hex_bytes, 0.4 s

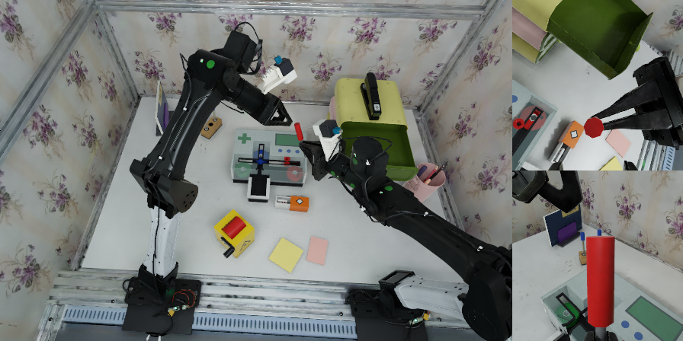R 130 620 480, -66 22 72, 74 0 67, 5. L 70 544 502, 77 64 0, 38 -46 -81, 36. Camera 885, 0 84 54, 100 -1 0

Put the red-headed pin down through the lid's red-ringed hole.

8078037F7800800800FFF7F580F8037F17F57F69FF
